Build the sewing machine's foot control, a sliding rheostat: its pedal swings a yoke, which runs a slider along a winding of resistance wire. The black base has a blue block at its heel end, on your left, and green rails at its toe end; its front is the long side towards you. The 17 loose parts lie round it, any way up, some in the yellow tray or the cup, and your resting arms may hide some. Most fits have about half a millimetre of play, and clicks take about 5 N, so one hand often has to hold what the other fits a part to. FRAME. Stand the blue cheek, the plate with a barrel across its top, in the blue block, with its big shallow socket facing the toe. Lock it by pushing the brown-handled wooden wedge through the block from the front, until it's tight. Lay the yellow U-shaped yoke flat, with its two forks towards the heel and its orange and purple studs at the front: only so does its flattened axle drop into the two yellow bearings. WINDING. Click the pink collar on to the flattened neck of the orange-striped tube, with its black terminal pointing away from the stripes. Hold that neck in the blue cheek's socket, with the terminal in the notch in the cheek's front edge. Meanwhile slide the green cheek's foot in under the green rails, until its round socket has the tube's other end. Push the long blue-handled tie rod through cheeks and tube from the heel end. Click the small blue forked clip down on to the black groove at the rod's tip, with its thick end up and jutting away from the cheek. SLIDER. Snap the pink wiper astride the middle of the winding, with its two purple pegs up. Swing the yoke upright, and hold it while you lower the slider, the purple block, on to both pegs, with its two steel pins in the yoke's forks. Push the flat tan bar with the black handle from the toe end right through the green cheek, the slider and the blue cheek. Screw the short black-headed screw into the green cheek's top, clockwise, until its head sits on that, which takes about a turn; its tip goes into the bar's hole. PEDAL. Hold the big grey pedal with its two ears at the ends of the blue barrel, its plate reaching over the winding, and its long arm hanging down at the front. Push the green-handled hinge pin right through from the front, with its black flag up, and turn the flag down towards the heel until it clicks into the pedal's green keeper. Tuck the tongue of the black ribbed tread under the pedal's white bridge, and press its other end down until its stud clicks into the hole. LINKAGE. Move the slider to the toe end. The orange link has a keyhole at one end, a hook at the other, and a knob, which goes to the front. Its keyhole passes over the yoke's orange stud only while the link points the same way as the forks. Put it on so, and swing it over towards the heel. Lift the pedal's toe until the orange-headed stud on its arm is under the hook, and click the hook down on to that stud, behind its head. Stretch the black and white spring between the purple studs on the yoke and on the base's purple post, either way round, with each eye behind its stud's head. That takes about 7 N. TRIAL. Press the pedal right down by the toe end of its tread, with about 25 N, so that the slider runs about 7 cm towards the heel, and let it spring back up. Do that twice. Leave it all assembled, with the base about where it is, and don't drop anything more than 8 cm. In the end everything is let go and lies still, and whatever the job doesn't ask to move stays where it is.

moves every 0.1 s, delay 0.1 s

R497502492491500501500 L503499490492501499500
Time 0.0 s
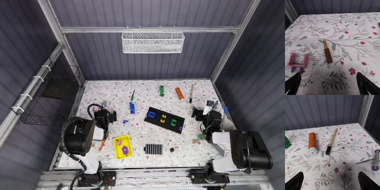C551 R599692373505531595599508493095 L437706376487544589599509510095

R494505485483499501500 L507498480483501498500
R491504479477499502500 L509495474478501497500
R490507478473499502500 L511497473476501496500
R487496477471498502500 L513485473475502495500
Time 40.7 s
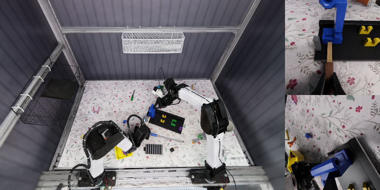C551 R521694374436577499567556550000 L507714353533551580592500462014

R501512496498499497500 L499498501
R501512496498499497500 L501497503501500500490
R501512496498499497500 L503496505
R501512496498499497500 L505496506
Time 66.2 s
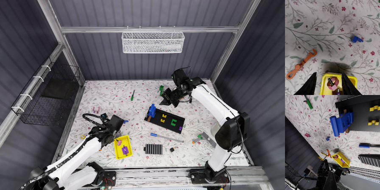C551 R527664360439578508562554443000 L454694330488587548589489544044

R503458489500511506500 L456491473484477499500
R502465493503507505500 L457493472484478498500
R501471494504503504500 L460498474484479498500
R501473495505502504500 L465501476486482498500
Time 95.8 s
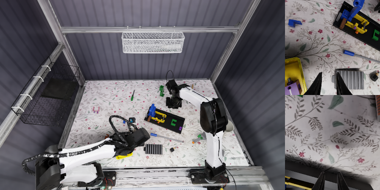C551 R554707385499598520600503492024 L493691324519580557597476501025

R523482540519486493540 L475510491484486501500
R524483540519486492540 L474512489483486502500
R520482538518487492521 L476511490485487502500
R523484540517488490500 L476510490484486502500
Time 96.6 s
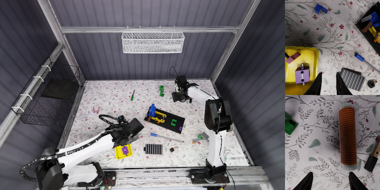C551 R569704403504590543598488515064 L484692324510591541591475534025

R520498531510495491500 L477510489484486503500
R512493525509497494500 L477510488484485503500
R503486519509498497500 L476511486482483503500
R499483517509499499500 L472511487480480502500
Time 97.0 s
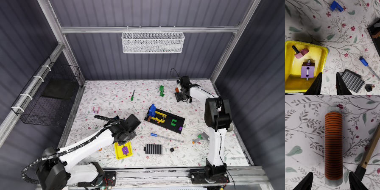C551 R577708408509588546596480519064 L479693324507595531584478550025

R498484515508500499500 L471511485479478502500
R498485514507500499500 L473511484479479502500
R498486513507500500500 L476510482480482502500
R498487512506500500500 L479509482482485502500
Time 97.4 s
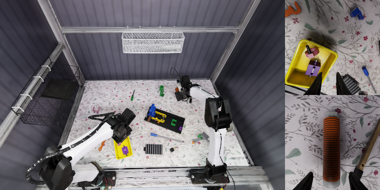C551 R577707410510587549596478520064 L473695324504598519570484569025

R498492507504500500500 L481507483485487502500
R498494504 L483506485486489503500
R499497501 L484506487487490503500
R498498500 L484506488488490503500
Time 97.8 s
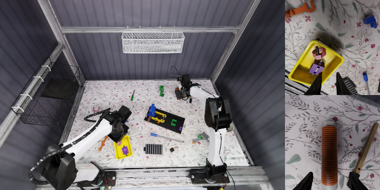C551 R577704412510585552596478518064 L469696324504599510560489579025

L485506487489492503500
L488505486490494504500
L491505486491497504500
L492504486491498504500
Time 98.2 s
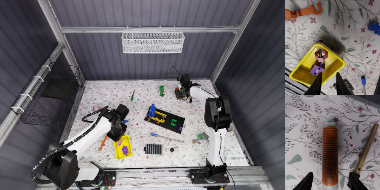C551 R576704413510585552596477519064 L467696324504600507555492583025

L491504486492498504500
L491504486492498504500
L492504487493498503500
L494503490495499502500
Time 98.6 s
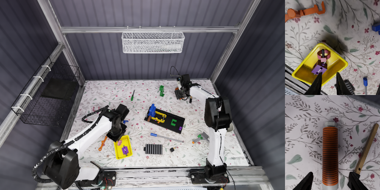C551 R576704413510585552596477519064 L466697323503600504554495584025

L496502493497500502500
L498502496
L499502498
hold
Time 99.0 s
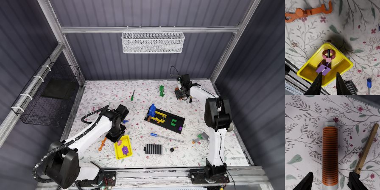C551 R576704413510585552596477519064 L465697321501600500553499585025

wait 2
R500506505 L501511503501500500500
R500511510 L502518505502500499500
R499516513501500500500 L503522507503500499500
R499524512 L505519510504501498500
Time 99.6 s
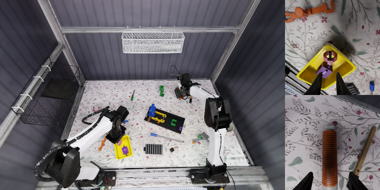C551 R576703415509584554596477518064 L465700320500600499553501585025

R501528507 L505515509504501498500
R502525506 L503512507503500498500
R502519507 L501511503
R502517507 L501510502501501500500
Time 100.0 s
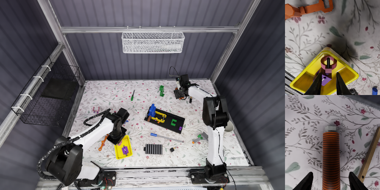C551 R576707416510584553596477518064 L465705321501600500553500585025

R502518507499500500500 L500509501
R502519506 L500509501
R502518505 L500508501501500500500
R502517503 L500505502
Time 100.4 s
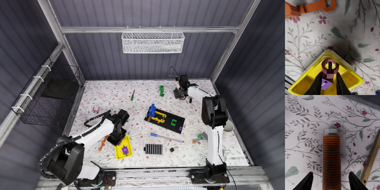C551 R575709418510584554596477519064 L465708320500600499553501585025

R502515502 L501502504
R501514502 L501501503
R501513501 L501501503
R501513501 L501501503
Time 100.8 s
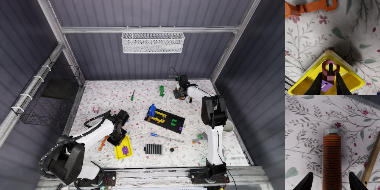C551 R575710418510584554596477519064 L465708320500600499553501585025

R501512501 L501501503
R501508500
R501503500
hold
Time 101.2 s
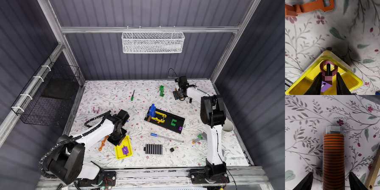C551 R576713418510585552595477519064 L465708321501600500553500585025

hold
hold
hold
hold
R500501497498500500460 L499500499500500500475
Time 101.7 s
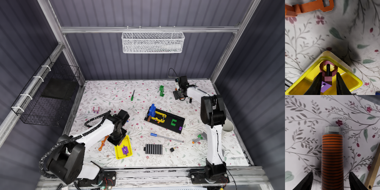C551 R576713418510584553595477519064 L465709321501600500553500585025

R501503495497500500460 L499500499500500500475
R501486493496499500460 L496484494498501502489
R500469492496499499465 L493467489496501504489
R495455485497495499465 L493454493499506505489
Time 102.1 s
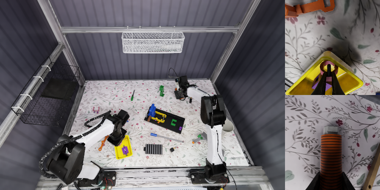C551 R576712418510585551595477520036 L465708320500600499553501585011

R489443481500492500465 L496447501504510506490
R484446470501489501490 L497460501505514507490
R482453462502487501490 L497474499505516509490
R479467454501485501490 L496484499505516509490
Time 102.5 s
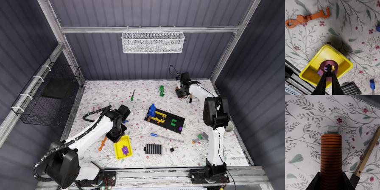C551 R575703412507587549594478526036 L465696321495600503560500580011

R482481466500488500490 L496487501504512507490
R483485469500489500490 L497486504506511506490
R484483468501489500490 L498485505506512506490
R484481458500488501490 L500485504507514506490
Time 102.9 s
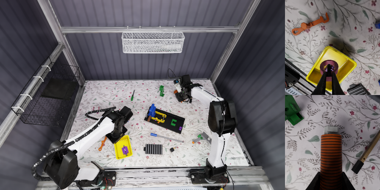C551 R571700400502589546590479537036 L463695321488599506568504573011

R484477467502489501490 L500485504506512505490
R484476468502489502490 L500485504507512505490
R484480464501489501490 L499485505507513506490
R484485455499487501490 L500485505507514506490
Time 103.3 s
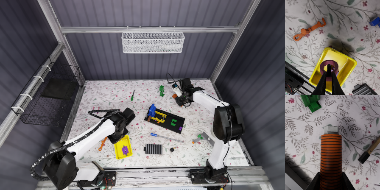C551 R567697390497590544586479547036 L464693321483598512576505565011

R486485463499489501490 L499486504506512505490
R486485463499489501490 L499487504506512506490
R486486461499489500490 L499487504506513506490
R485488452497488500490 L499487503507514507490
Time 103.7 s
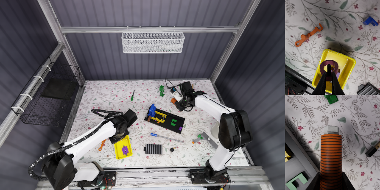C551 R564695379493590542581480556037 L464692322479596518582507557011

R487488460498490500490 L498488503506511506490
R487488461498490501490 L498488503506512507490
R487489458498489501490 L497489502506512508490
R486490451497487501490 L497489502506514509490
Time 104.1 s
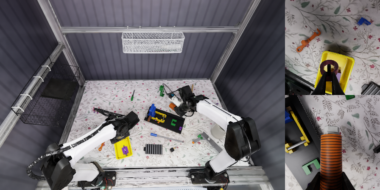C551 R559692368489591539574481564037 L464690322477594526587509548011

R488491460497490501490 L496490501505511507490
R485491462497489502490 L495491501505511508490
R480493462497487502490 L495491501506512509490
R475495455496484503490 L496490501506514510490
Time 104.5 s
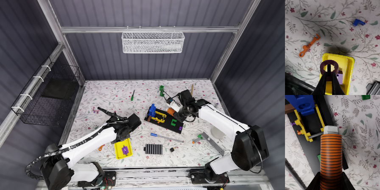C551 R555690357485592536567483572037 L465688323474591532591512539011

R467496461497482505490 L496489502507515510490
R462499471497482506490 L496489503508515510490
R459502479497483507490 L496489503508515510490
R456506487496483507490 L497489504508515510490
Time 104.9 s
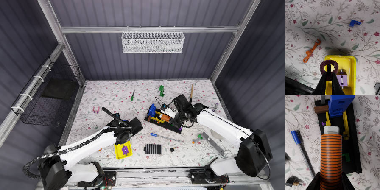C551 R545690347476592530554487583037 L464687322471587541594519527011

R453508494496483508490 L499488505508514510490
R450507499496483509490 L499488505509514510490
R460498501499487509490 L500490505507511507490
R458496500499486510490 L499491503507510506490
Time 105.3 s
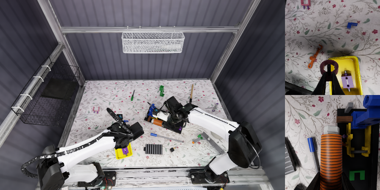C551 R533696345469593519540495591037 L464685322469582549595527515011

R456497499498485510490 L500491503507510505490
R449502499497483510490 L502491501507511505490
R460501497498486508490 L501492502506509504490
R461500496497486509490 L501492503505506503490
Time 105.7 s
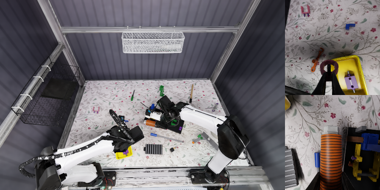C551 R521698346462592511529500596037 L464684322470578555595531507011

R458499496497485509490 L500494504504503501490
R450501497496483510490 L501494504503502501490
R447505496496482510490 L501495503503502500490
R450506495496483510490 L501494503503502500490
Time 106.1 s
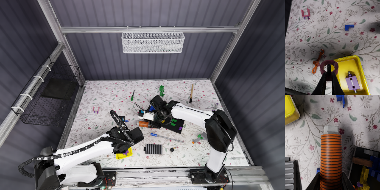C551 R510702347456590503516504599037 L464684322470577557594533506011

R455504496496485510490 L501495503
R462501496497488509490 L501496502
R474503496498491507490 L501498501
R483506495499494505490
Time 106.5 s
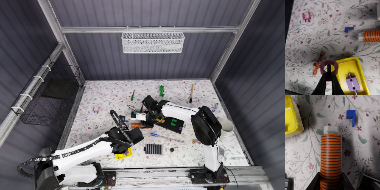C551 R498707348451587495504508600037 L464683323471575559594533505011

R489507495499496504490
R491507495499497504490
R492507494498497503490
R493507492498498503490
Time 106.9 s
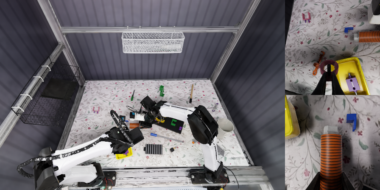C551 R496709349450586495502506600037 L464683323471575559594533505011

R496509490496498502490
R498509488496498501490
R499509487495498500490
R499509487495498500490
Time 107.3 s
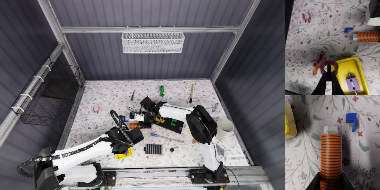C551 R495711349450586495502506600037 L464683323471575559594533505011

R499506487496498500490
R499504488496498501490
R498503488496498501490
R498502489496498501490
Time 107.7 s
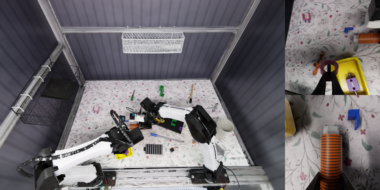C551 R496713349450587495502507600037 L464683323471575559594533505011

R498501489496498501490
R498502490497498501490
R499501492497499501490
R500500495
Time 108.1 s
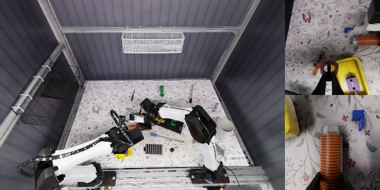C551 R495713347450586492500509600037 L464683323471575559594533505011

R500501496
R501501497
R501501497
R502501498
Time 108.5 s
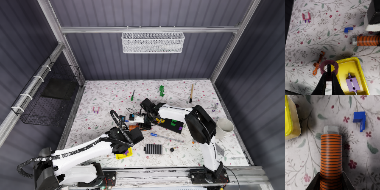C551 R495713347449585492500510600037 L464683323471575559594533505011

R502501498
R501501498
R501501498
R501501498
R502501498
R502501498
R501501498
R503502497499499498529
R504503496499499498529
R512492497498500498525
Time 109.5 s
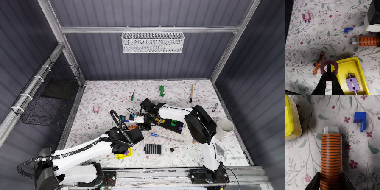C551 R495713346449585490499511599051 L464683323471575559594533505011

R518477504499501498500
R520464509497506500500
R520454511495510502500
R516455512492516504500
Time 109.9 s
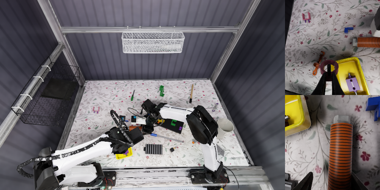C551 R500712342452586484501519598064 L464683323471575559594533505011

R511461511490519504500
R508468509488520503500
R508472507486520502500
R509473507485521502500
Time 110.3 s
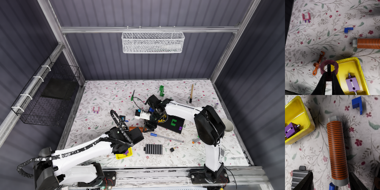C551 R504704342448583481517533593064 L464683323471575559594533505011

R509471507486521502500
R509470507486521502488
R510470506486520502488
R511473506485520502493
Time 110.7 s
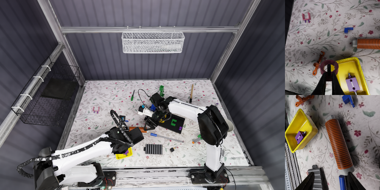C551 R507699341444579476535549580056 L464683323471575559594533505011

R511475505484520501500
R512476504484520501500
R511475504484520501500
R512475504484519501500
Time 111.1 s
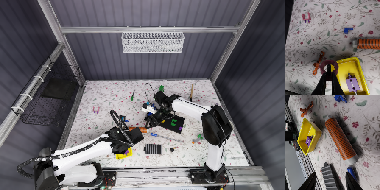C551 R510695341439575473549562561052 L464683323471575559594533505011

R511474504484519501500
R511476504484519500500 L515498504503507503490
R512476503484518500500 L529496508506514506490
R509480504489513500500 L527496509506513506490
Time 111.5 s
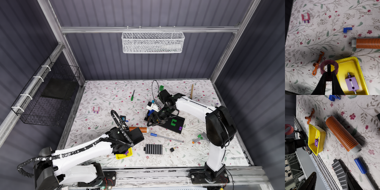C551 R513691340434569470559572538052 L466683323473575560594533502011

R509480504489513500500 L530495512507514508490
R509480504489513500500 L534493513509516510490
R509482505492512501500 L531494511508514509490
R510481505491512501500 L534494512509515510490
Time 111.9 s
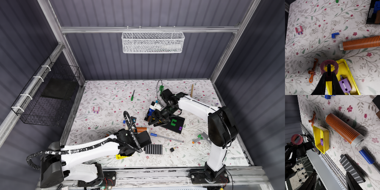C551 R515688339431565468563576518052 L477682324478570568591540488011

R510480505489513500500 L536493513510516510490
R508481506491511500500 L533493511510514510490
R509481505491512500500 L537493512510515510490
R510480504490512500500 L539492512511515511490
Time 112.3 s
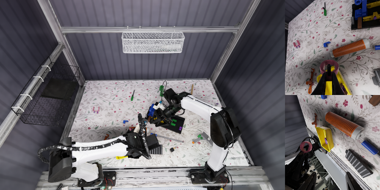C551 R517685339428561467565576500052 L487681326484565575584549476011

R509481504492511501500 L536493512511514510490
R509481505491511501500 L537493511511513510490
R509483504491510500500 L534493511511512510490
R509484504491510500500 L534492511510511509490
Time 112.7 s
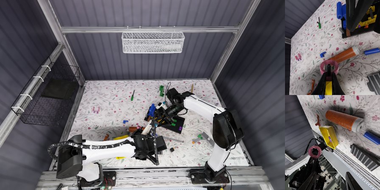C551 R519682338424557467564575483052 L498680329490558581575558468011

R508485505494508500500 L527493509509509507490
R508486505497507500500 L522495508508507506490
R507487506499505500500 L519497506507506505490
R507487506500505500500 L518498506506504505490
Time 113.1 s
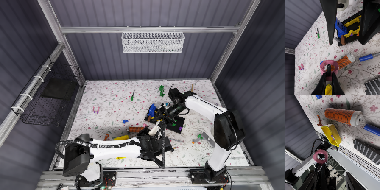C551 R520680337422554467563572470052 L506679330494553585567565464011

R507488506501504500500 L516499505506503504490
R506489506502504501500 L515498505505503503490
R506489506502504501500 L513499504505503503490
R506490506502503501500 L512499504505502502490
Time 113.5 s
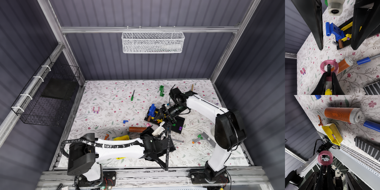C551 R521679337421552467562570465052 L510679331496550586562569463011

R506489508503503500500 L513499504505502502490
R505490507504503500500 L510499504504501502490
R505490507504502500500 L507499503504500501490
R504490507505502501500 L504499503503500500490
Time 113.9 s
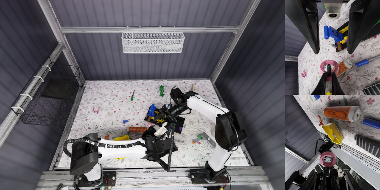C551 R522679337421551467561569461052 L513679331497549587560571462011

R504491507505501501500 L503499503503500500490
R504491507506501501500 L502500503
R504492507506501500500 L502500503
R503492507506501500500 L501501502
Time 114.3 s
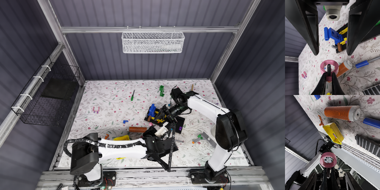C551 R522678337420551468560569461052 L514679332498548588560571463011

R502495505505500500500 L500502501
R501498505504500499500 L499502501
R501499505503500499500 L499502500
R500500504 L499502500
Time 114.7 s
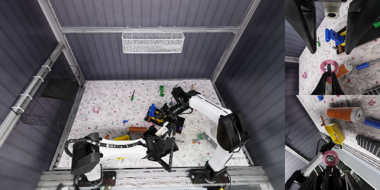C551 R523676338420551470560571462052 L514678332498546589560572464011

R500501502 L498503500
L498503500
L498503499
L498502499
